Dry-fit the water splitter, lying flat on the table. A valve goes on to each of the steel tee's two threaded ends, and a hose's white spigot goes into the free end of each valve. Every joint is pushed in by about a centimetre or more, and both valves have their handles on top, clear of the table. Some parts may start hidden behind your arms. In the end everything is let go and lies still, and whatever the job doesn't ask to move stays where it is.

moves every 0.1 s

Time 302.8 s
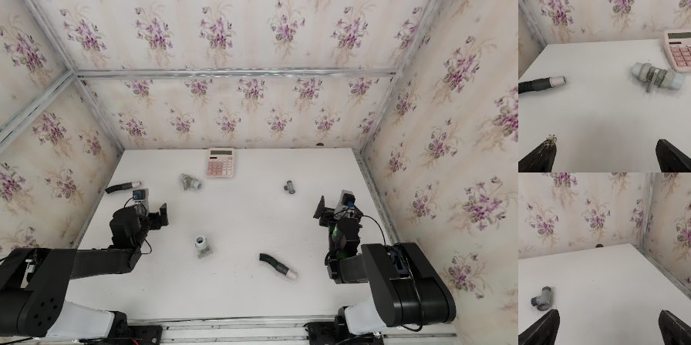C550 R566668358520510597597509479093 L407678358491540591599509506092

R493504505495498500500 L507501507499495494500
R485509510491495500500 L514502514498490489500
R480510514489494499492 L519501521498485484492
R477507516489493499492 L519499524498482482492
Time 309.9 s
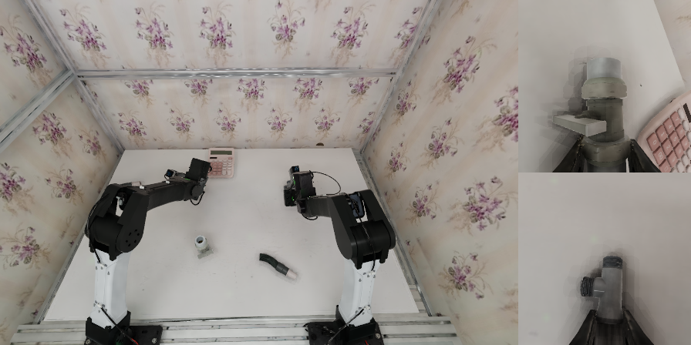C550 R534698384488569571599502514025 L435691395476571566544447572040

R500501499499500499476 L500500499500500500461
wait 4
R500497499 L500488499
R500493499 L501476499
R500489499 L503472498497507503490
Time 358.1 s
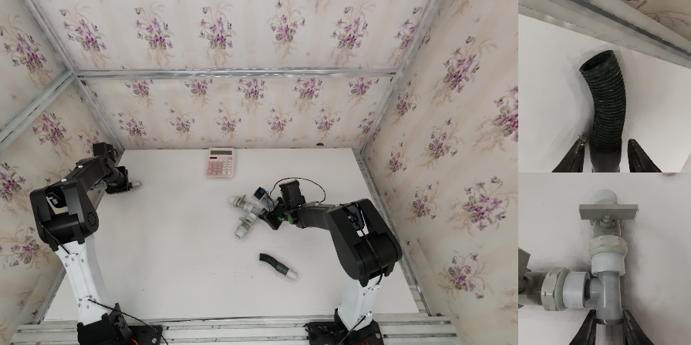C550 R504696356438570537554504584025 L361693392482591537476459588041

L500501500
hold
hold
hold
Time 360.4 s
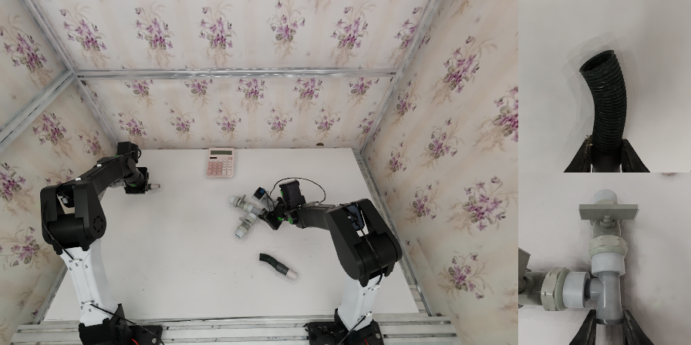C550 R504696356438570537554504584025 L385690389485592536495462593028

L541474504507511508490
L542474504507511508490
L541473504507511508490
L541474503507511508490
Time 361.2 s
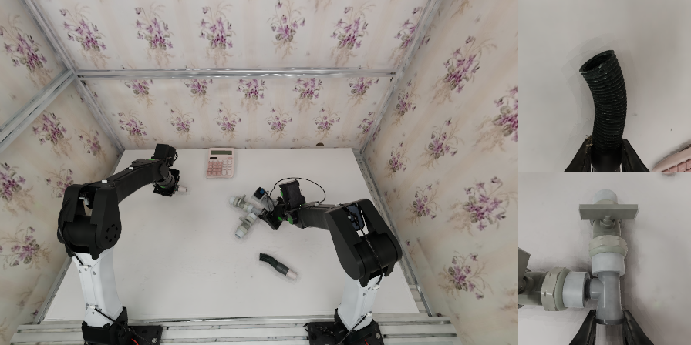C550 R504696356438570537554504584025 L415688388486590542522462590028

L541475501507511507490
L542474501507511507490
L542474501507511507490
L541474502507510507490
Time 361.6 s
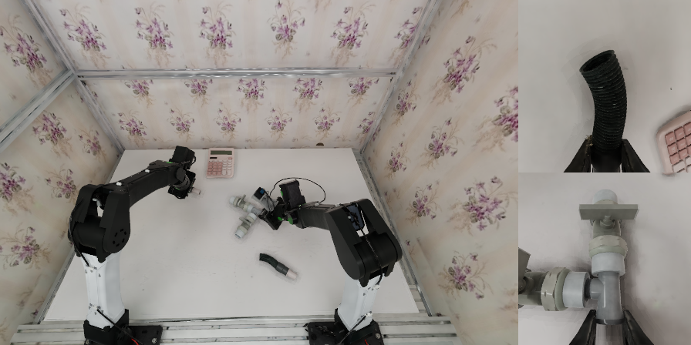C550 R504696356438570537554504584025 L430687386487589544536462585028

L542474503507510506490
L542474504507510506490
L542476504506511506490
L539484502504510507490
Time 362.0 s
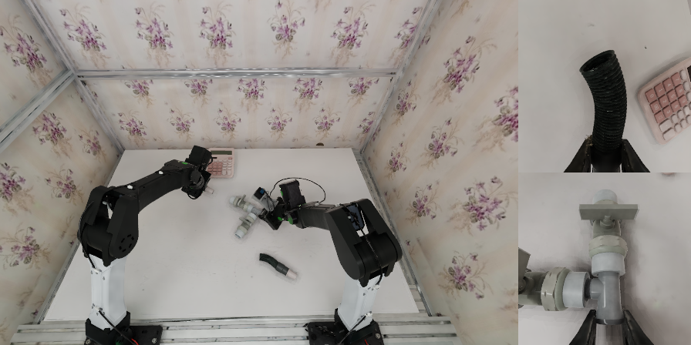C550 R504696356438570537554504584025 L445682386490586550547460578028

L533492500503508506490
L525498499502506506490
L519499498501504506490
L513496501502503505490
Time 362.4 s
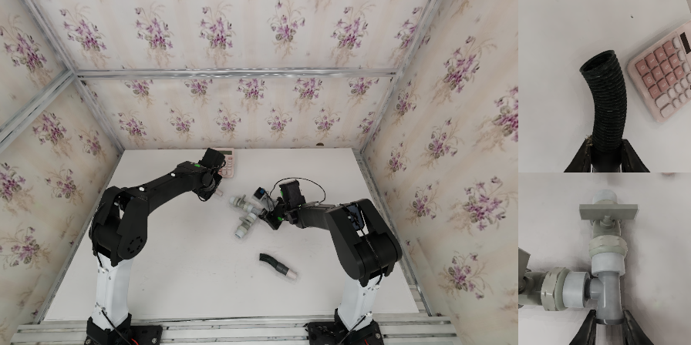C550 R504696356438570537554504584025 L454684385491586550555462575028

L510496502503501503490
L507497502503501503490
L506500502503500502490
L506502501503500502490
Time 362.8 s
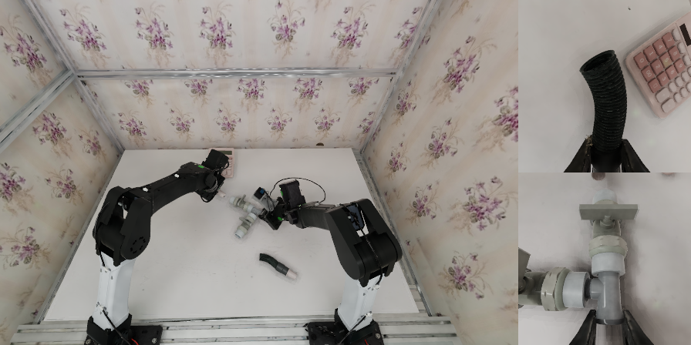C550 R504696356438570537554504584025 L456685385490586550556463574028

L507502501503500502490
L507503500503500502490
L506505499503499502490
L504504500502499502490
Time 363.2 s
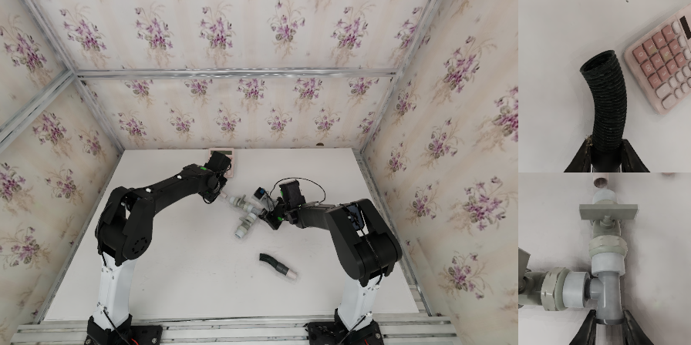C550 R504696356438570537554504584025 L458686384491586551557463573027

L502502500
L502499501503499501490
L501496502503499501490
L501496502503499501490
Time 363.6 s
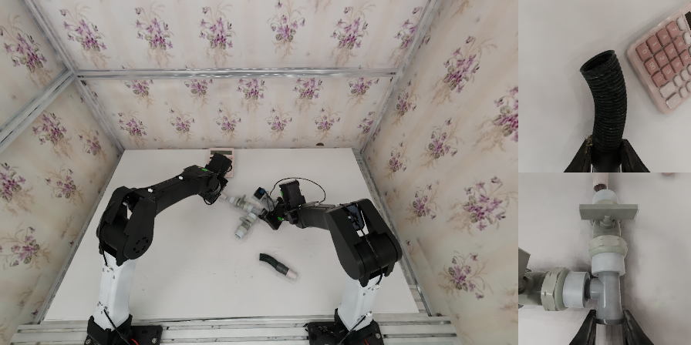C550 R504696356438570537554504584025 L458687384490586551557463573027

L501496502503498501490
L501496501
L502496501
L501497500
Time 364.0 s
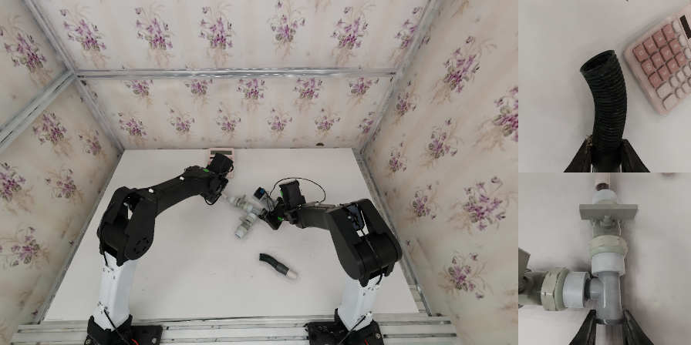C550 R504696356438570537554504584025 L458687384489585552557462573027

L499498500
L499498500
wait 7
L505502500499501500490
L509506499499502500490
L512506498499503500490
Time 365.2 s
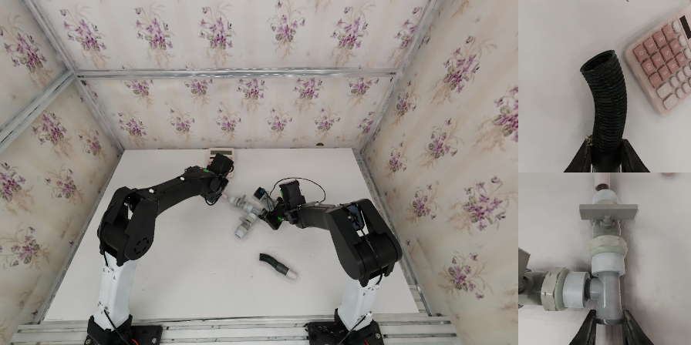C550 R504696356438570537554504584025 L459687384489584552557462573027

L514507497499503500490
L513506497499503500490
L511506498
L509506499
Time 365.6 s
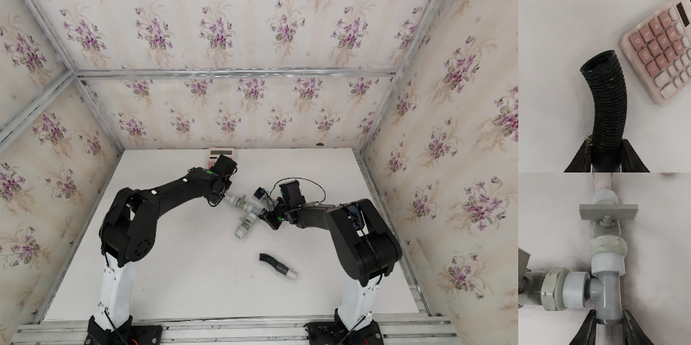C550 R504696356438570537554504584025 L462687383490584553559462572027

L507505499499502500490
L507504500
L507502499
L507500499500502499490
L507498499
L508497499
L508496499
L509496498
L510496498
L511496497500503499490
L513497497500503499490
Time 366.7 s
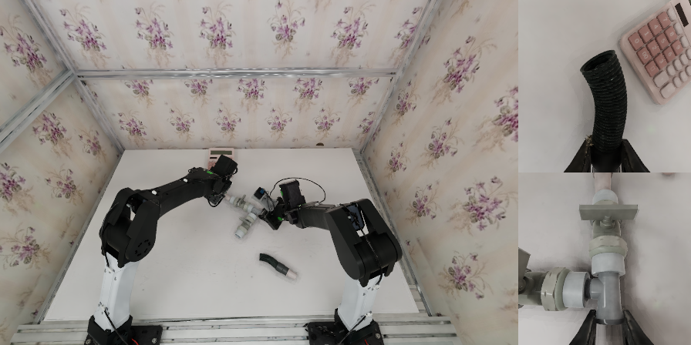C550 R504696356438570537554504584025 L462687383489584553559462572027

L513497497500503499490
L514498497500503498490
L513498497500503498490
L513498497499503498490
